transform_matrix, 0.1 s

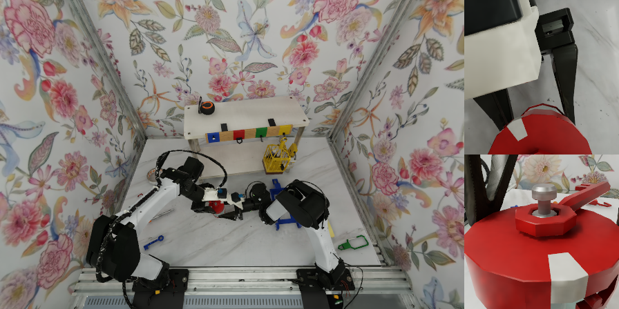R 246 88 78, -15 99 -8, 99 15 3, 51. L 242 109 139, -1 -56 -83, -99 12 -7, 61. Camera -110 31 878, 64 1 -77, 0 -100 -1
right matrix: -0.045 0.987 -0.151 0.246 0.076 0.154 0.985 0.088 0.996 0.033 -0.082 0.078; gripper: 0.051
left matrix: -0.137 -0.990 -0.014 0.242 -0.822 0.122 -0.556 0.109 0.553 -0.065 -0.831 0.139; gripper: 0.061

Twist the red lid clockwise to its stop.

right matrix: -0.046 0.988 -0.150 0.246 0.070 0.153 0.986 0.089 0.997 0.035 -0.076 0.079; gripper: 0.011
left matrix: -0.293 -0.947 -0.132 0.237 -0.786 0.317 -0.531 0.111 0.545 -0.052 -0.837 0.135; gripper: 0.021
